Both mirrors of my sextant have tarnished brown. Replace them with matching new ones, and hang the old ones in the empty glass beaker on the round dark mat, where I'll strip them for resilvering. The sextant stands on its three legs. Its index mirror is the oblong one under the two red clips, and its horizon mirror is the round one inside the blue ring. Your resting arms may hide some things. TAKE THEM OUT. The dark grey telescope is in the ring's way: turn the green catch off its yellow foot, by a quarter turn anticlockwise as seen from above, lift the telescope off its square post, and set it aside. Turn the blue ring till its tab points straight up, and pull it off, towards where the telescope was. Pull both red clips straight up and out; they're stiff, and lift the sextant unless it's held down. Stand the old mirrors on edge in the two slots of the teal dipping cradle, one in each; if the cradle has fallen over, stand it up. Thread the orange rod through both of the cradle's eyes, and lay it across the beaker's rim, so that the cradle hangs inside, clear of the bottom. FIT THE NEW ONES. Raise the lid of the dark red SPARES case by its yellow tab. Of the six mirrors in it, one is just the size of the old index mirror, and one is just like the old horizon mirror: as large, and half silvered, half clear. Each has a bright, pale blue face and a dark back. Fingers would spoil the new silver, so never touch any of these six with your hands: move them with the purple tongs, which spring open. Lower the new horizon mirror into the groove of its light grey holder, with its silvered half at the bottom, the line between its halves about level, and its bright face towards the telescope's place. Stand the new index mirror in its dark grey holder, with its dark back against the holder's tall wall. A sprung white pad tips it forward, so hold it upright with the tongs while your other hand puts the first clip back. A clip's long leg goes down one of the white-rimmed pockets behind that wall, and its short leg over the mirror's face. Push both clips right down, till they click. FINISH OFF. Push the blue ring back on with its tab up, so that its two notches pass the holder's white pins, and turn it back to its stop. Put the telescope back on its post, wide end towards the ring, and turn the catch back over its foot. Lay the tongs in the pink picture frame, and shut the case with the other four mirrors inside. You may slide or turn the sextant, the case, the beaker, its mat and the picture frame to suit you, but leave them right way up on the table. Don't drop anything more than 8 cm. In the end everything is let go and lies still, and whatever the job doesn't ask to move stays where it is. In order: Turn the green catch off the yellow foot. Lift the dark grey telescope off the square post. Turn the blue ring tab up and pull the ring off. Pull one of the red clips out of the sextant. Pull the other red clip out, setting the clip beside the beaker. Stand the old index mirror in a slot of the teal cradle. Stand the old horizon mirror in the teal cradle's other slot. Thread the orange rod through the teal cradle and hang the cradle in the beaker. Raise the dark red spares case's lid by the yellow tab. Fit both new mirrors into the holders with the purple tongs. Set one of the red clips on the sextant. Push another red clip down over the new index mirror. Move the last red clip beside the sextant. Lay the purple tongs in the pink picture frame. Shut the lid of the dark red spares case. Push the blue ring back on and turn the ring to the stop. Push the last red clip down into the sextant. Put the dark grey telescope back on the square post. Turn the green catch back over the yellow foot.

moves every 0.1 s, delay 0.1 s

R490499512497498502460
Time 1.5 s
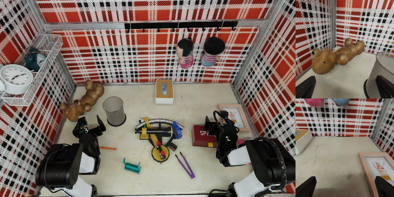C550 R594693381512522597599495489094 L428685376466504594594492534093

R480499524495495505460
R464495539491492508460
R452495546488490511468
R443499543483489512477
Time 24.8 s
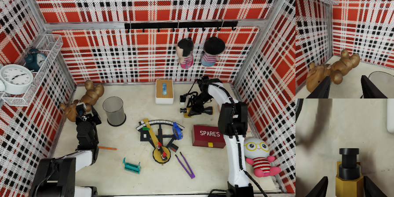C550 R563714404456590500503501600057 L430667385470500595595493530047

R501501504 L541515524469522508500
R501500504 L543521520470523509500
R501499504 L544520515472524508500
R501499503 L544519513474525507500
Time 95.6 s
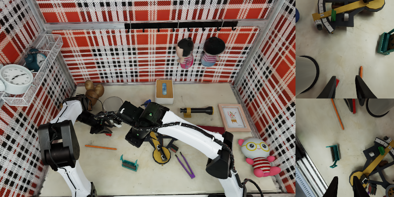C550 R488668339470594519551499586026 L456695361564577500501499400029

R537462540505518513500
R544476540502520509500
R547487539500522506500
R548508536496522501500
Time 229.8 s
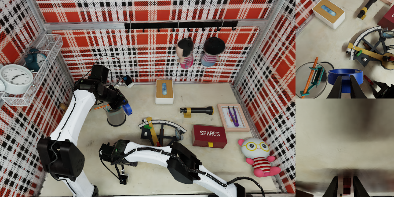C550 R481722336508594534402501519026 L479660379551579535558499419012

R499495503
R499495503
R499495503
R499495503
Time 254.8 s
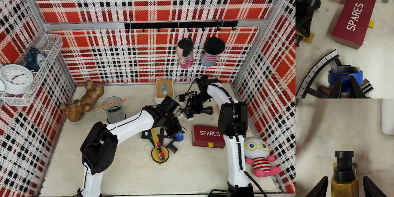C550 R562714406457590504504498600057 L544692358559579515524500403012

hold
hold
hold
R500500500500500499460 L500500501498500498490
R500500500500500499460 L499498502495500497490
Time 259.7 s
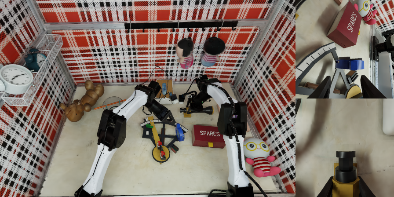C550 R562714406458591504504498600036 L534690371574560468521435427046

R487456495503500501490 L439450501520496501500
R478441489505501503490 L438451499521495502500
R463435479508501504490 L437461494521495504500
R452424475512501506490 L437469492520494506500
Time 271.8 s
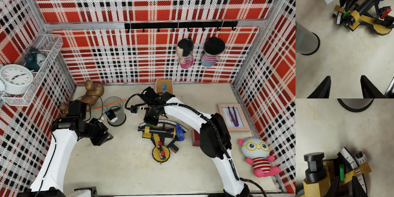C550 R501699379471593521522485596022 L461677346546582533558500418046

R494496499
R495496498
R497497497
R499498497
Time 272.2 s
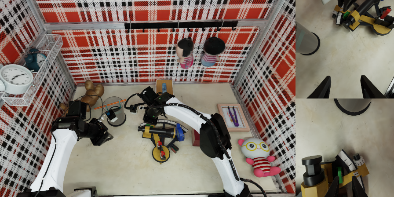C550 R500698380470592523523483596022 L461677346546582533558500418046

R500498498
R501497499
R500495500
R500495500
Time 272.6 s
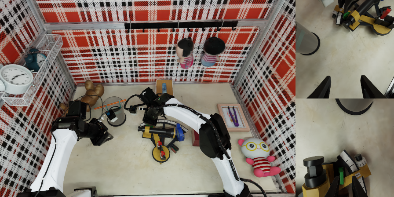C550 R500699379470593523522484596022 L461677346546582533558500418046

R500495500
R500495500
R500495500
R500495500
R500496500
R500498500
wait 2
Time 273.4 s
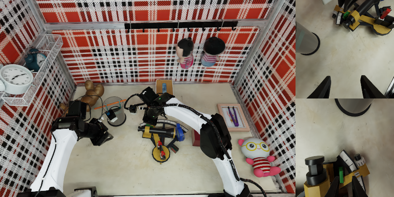C550 R500698379469592523522483596022 L461677346546582533558500418046

hold
R500505499497500497500
R501510498495499494500
R500517498494499492500
R500532498492498491500
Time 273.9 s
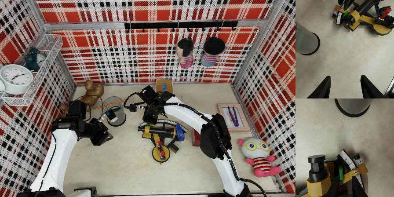C550 R499695379469592523522483596022 L461677346546582533558500418046

R503545494491498490500
R505547494492499491500
R504535496495499494500
R503527497496499496500
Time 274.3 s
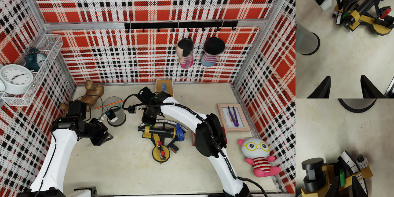C550 R499701379474595519522487597022 L461677346546582533558500418046

R502523498497499497500
R501521499498499497500
R501520499497499497500
R501518499498499497500
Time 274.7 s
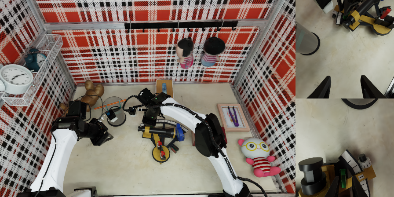C550 R500703379475595518521487597022 L461677346546582533558500418046

R501517499498499497500
R500514499498499498500
R500509499
R500504499
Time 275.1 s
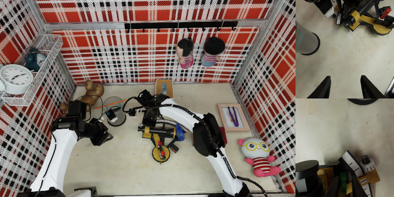C550 R500706379476596517521488597022 L461677346546582533558500418046

R501502498
R501501498
R501501498
R501501498
R500501498
R501501498
R501501498
R501501498
R500501498
R500501498
R501501498499500500489
R500501499499500500489
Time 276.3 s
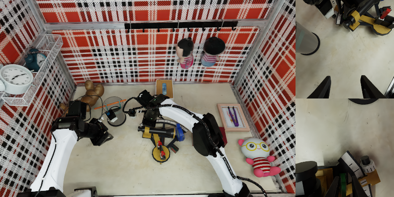C550 R500707379477596517520488597020 L461677346546582533558500418046

R500500500500500500494
R499497503
R499496503
R499497503
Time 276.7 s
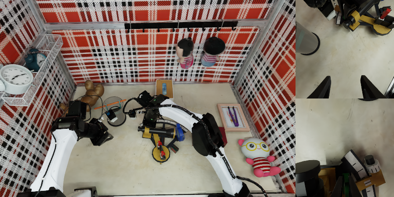C550 R500708378477596515520490597011 L461677346546582533558500418046

R499497503
R499497503
R499497503
R499497503
R499497503
R499497502
R499497503501503501500
R500497503500507502500
R500497503500510503500
R500497502499512503500
R502498501499513503500
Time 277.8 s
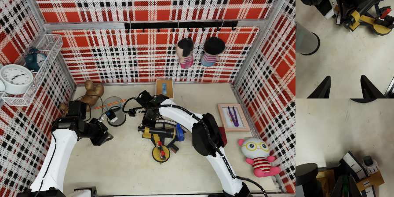C550 R499708378476596516525490596011 L461677346546582533558500418046

R502496501499513503500
R503496501499513503500
R503494500498514503500
R503494499498514504500
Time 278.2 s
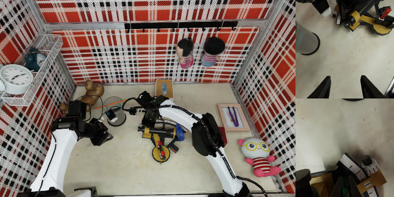C550 R499709379476596517535492593011 L461677346546582533558500418046

R503494499498515504500
R503494500498515504500
R503494500498516504500
R503494500498516504500
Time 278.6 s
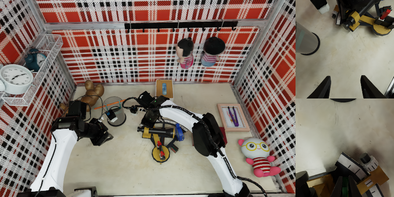C550 R499709379475595518545495589011 L461677346546582533558500418046

R503494500498516504500
R504494500498516503500
R505494501498516503500
R505494501499516503500
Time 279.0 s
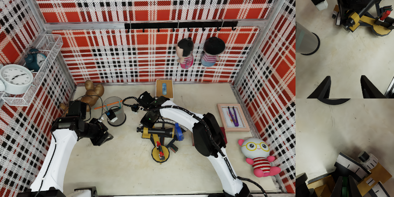C550 R499708379474595518555499584011 L461677346546582533558500418046

R505494501499517503500
R506494502499517502500
R507494502499517502500
R507494503499517502500
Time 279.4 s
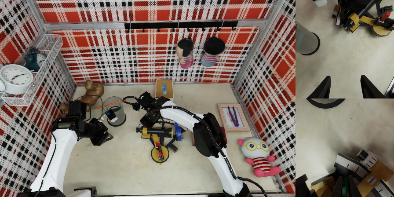C550 R499708379473595519564503577011 L461677346546582533558500418046

R507495503500517502500
R507494503500518501500
R507494503500518501500
R508494504500518501500
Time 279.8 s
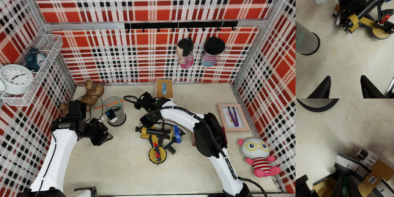C550 R499708379473594519572507569011 L461677346546582533558500418046

R508494504500517501500
R507494503500517501500
R507494503500517501500
R508494503500518501500
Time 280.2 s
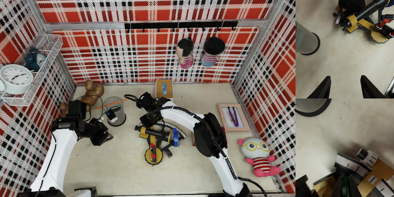C550 R499709380474594520580510559011 L461677346546582533558500418046

R507494503500518501500
R507494503501517501500
R507494503501517501500
R507494503502513500500
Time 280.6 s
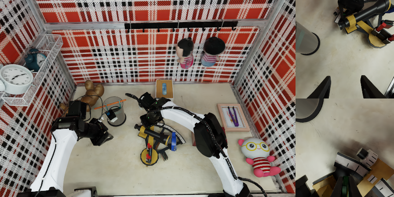C550 R500709380475594521586513549011 L461677346546582533558500418046

R506494503502510500500
R506493503503507499500
R506493503503506499500
R506493503503505499500
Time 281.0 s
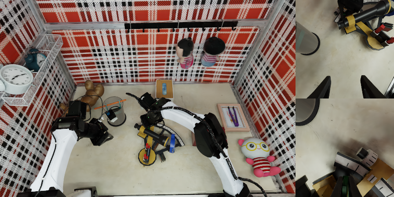C550 R500709380475594521589514544011 L461677346546582533558500418046

R506493503503505499500
R505494503503505498500
R504494503503504499500
R503494503502502499500
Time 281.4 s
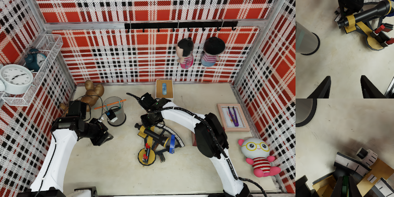C550 R501709380476594523590513541011 L461677346546582533558500418046

R502494503
R500494503
R499495503
R499495502
R499495502
R499495502
R498495502
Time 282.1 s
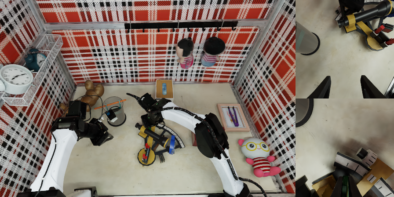C550 R502708380478595524591511540011 L461677346546582533558500418046

R498495502
R497495502
R495495502501499503500
R495495502501499503500
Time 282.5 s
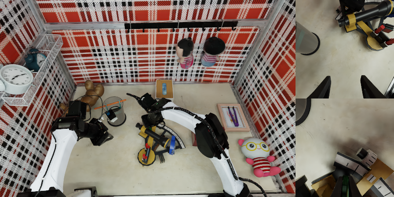C550 R503708380480595524591510539011 L461677346546582533558500418046

R496495502499498504500
R497494501497497506500
R497494500497495506500
R498498496496492504500
R501507491495487500500
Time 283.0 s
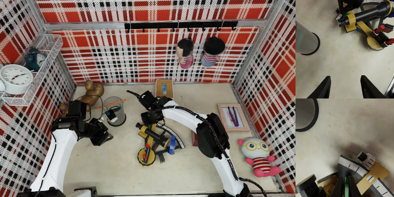C550 R501704382475593526590513541011 L461677346546582533558500418046

R502514489495482497500
R503518487495481495500
R504520486495482494500
R505523486494487494500
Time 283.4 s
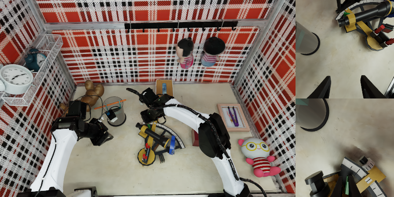C550 R500701383471592526585512552011 L461677346546582533558500418046

R506525486492491495500
R507525486492494495500
R506525487491495496500
R507526487490500497500
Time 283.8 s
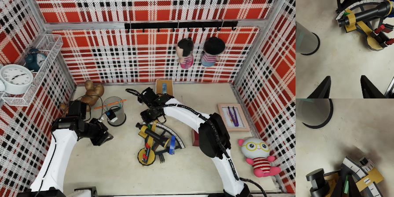C550 R500700382470592526581510558011 L461677346546582533558500418046

R507526487490504498500
R507525489490507498500
R507525490490510499500
R507524490490511499500
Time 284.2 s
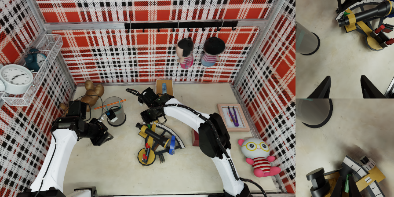C550 R500701382470592524583512555011 L461677346546582533558500418046

R507524490490512499500
R507523491491513499500
R507522491491513500500
R507521491491513500500
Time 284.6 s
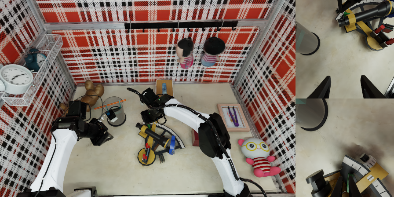C550 R500702382471593524588516545011 L461677346546582533558500418046

R507519492492513500500
R506516493493513500500
R506516493493513500500
R507515494493514499500
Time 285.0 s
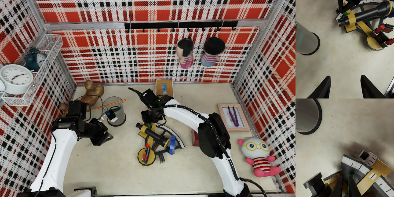C550 R501703381471593523592520534011 L461677346546582533558500418046

R508515494493514499500
R508515494493514499500
R508515494494514499500
R508515494494514499500
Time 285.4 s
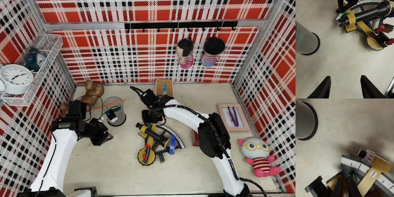C550 R501703382472593524595523521011 L461677346546582533558500418046

R509515494494514499500
R509514493494513499500
R508513493494513499500
R508512493494513499500
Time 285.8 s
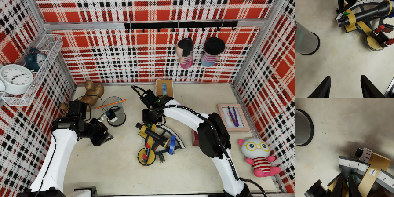C550 R502704382473593524596525509011 L461677346546582533558500418046

R507511493494513499500
R507511493495509499500
R507511493496506498500
R507511492496503497500
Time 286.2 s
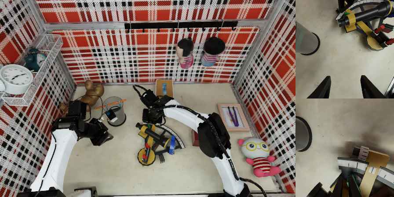C550 R502704382474593524596527498011 L461677346546582533558500418046

R507511492497502497500
R507511492497502497500
R507511492497501497500
R505510494497501497500
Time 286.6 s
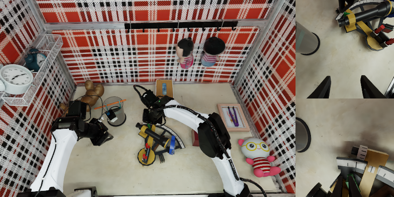C550 R503705382475594524596527496011 L461677346546582533558500418046

R503507496
R502504497
R502504497
R502504497
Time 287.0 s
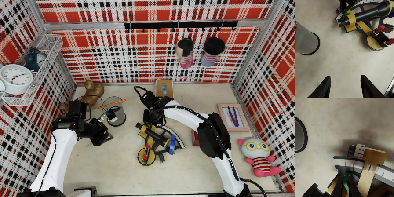C550 R504706381476594523596526495011 L461677346546582533558500418046

R502504497
R502504497
R502504497
R502504497
R502504497
R502504498
R502504498
R501503499
R501503499
R501503499
R501503499
R501503499
R501503499
R501503499
R501503499
R501503499
R500502500
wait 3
R501503499499503501500
R502505497498506501500
R502505497496513502500
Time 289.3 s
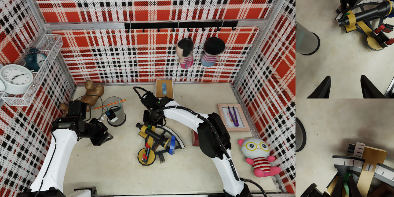C550 R504707380477595522597525493011 L461677346546582533558500418046

R502501499496518504500
R501498501496523505500
R501498501495525505500
R502497501495527505500
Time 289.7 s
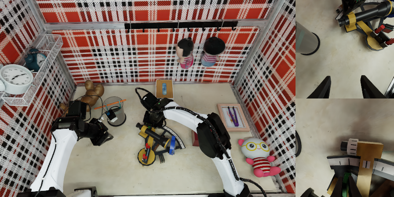C550 R505708379478595521594527477011 L461677346546582533558500418046

R502497501494527505500
R501496501494527505500
R502496501494528505500
R502496501495527505500
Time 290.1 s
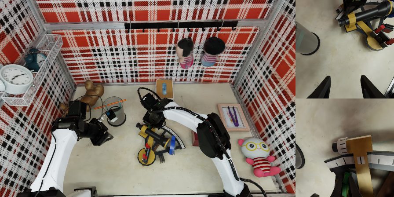C550 R505708379479596520583528453011 L461677346546582533558500418046

R501496501495525505500
R501496502496521504500
R501496501497518504500
R501496502498513503500
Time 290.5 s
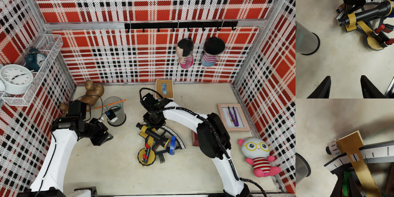C550 R506708378480596520570528435012 L461677346546582533558500418046

R501496502499509502500
R501496501500506501500
R500496501500505501500
R500496501500504501500
